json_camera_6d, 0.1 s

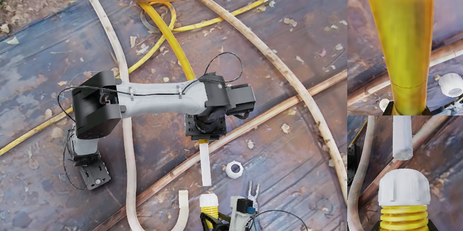R 95 263 878, -49 -47 73, 79 11 60, 42. L 79 60 923, -1 47 88, 100 -2 2, 25. Camera 1003, 0 -29 -96
{"right": {"position": [0.095, 0.263, 0.878], "rotation": [0.358, -0.878, -0.317, 0.793, 0.106, 0.600], "gripper": 0.042}, "left": {"position": [0.079, 0.060, 0.923], "rotation": [-0.030, -0.882, 0.471, 0.999, -0.021, 0.024], "gripper": 0.025}}

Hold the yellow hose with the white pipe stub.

{"right": {"position": [0.095, 0.258, 0.879], "rotation": [0.355, -0.876, -0.327, 0.795, 0.099, 0.598], "gripper": 0.000}, "left": {"position": [0.079, 0.060, 0.923], "rotation": [-0.030, -0.882, 0.471, 0.999, -0.021, 0.024], "gripper": 0.000}}
